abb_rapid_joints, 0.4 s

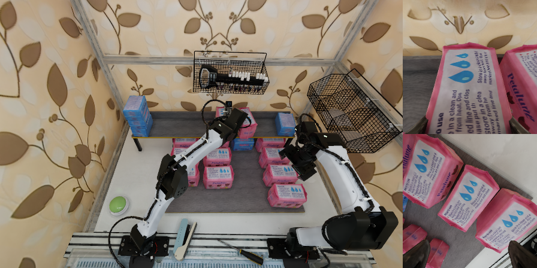R joints 1 80 82 -80 3 59, 270 -310 203, 19 -4 -98, -84 -53 -15, 92. L joints -43 132 131 -40 -36 -26, 503 -39 233, 85 0 -52, -1 -100 -2, 66. Camera -123 69 882, 64 1 -77, 1 -100 0
T_ROB_R: MoveAbsJ [1.0,80.4,82.2,-80.1,2.8,59.2], vmax, fine, tool0;
T_ROB_R: g_MoveTo 92.1;
T_ROB_L: MoveAbsJ [-43.4,131.6,131.3,-39.9,-36.2,-25.8], vmax, fine, tool0;
T_ROB_L: g_MoveTo 66.4;

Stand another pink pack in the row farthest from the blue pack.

T_ROB_R: g_MoveTo 92.3;
T_ROB_L: MoveAbsJ [-43.2,131.3,131.0,-38.4,-37.0,-26.2], vmax, fine, tool0;
T_ROB_L: g_MoveTo 26.0;
